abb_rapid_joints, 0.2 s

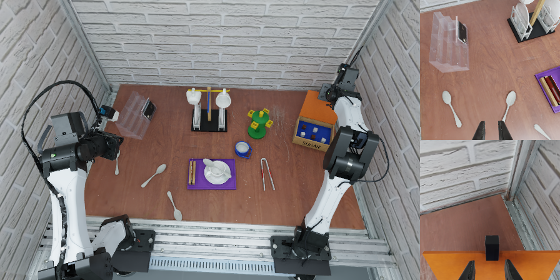R joints -16 123 108 -24 0 1, 585 -470 186, 74 -21 -64, -29 -96 -2, 29. L joints 18 55 69 -63 24 26, 250 312 289, 68 -20 -70, -29 -96 -1, 14. Camera -150 -5 932, 54 3 -84, 4 -100 -1
T_ROB_R: MoveAbsJ [-15.7,123.2,107.9,-23.9,-0.2,1.5], vmax, fine, tool0;
T_ROB_R: g_MoveTo 29.1;
T_ROB_L: MoveAbsJ [18.0,54.7,68.6,-63.4,23.6,26.4], vmax, fine, tool0;
T_ROB_L: g_MoveTo 13.5;

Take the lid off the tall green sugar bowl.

T_ROB_R: MoveAbsJ [-15.5,116.5,102.8,-26.7,-0.4,1.1], vmax, fine, tool0;
T_ROB_R: g_MoveTo 29.5;
T_ROB_L: g_MoveTo 14.0;
